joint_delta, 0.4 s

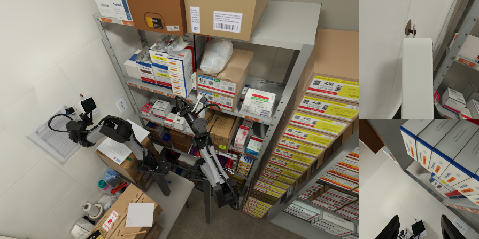R joints 30 29 31 26 -11 64, 194 -13 945, 66 60 45, 64 -13 -75, 55. L joints 92 101 63 57 88 -37, 159 544 824, 100 6 1, 6 -95 31, 22. Camera -449 -231 1632, 59 22 -78, 20 -97 -12

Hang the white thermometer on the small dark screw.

R500500500500500500501 L505499474504497492478
